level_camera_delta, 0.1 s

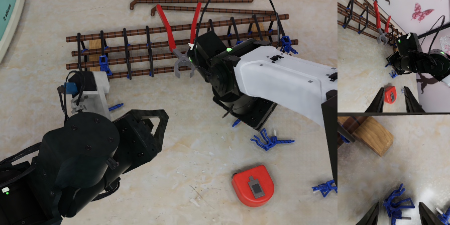R 168 688 370, 39 89 25, 73 -13 -67, 61. L -28 505 251, 52 46 72, 66 -75 1, 31. Camera 710, -1 88 47, 100 1 0

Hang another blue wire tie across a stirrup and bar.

R505505501500498500495 L500500500500500500499
